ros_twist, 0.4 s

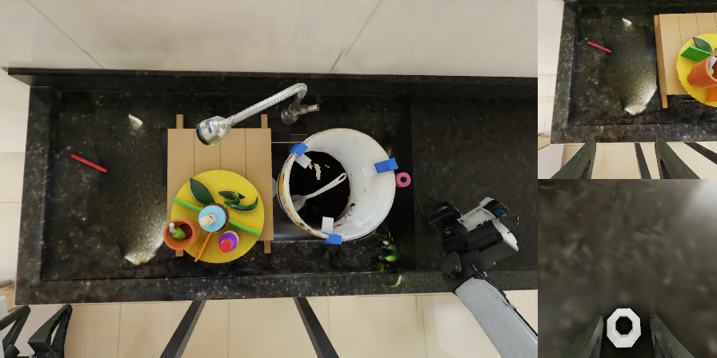R 424 -555 17, 51 -49 -70, -69 -72 0, 48. L 289 309 262, 57 -1 -82, -2 -100 0, 60. Camera 459 -10 692, 8 -7 -99, -1 -100 6

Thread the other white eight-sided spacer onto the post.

right_twist: {linear: {x: -0.001, y: -0.002, z: 0.002}, angular: {x: 0.00, y: 0.00, z: 0.00}}
right_gripper: {position: 0.048}
left_twist: {linear: {x: 0.000, y: 0.000, z: 0.000}, angular: {x: 0.00, y: 0.00, z: 0.00}}
left_gripper: {position: 0.060}
